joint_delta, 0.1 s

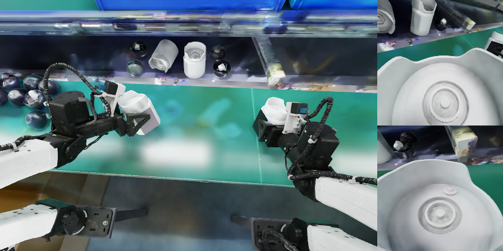R joints 0 80 13 37 -9 5, 331 -285 66, 86 15 -50, 9 -98 -15, 81. L joints -10 80 26 23 37 -5, 323 152 118, 58 -70 -41, -60 -71 37, 82. Camera 62 -37 601, 42 5 -91, 6 -100 -3

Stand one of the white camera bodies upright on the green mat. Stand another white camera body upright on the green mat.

R498597498738538475459 L409549472683388528459
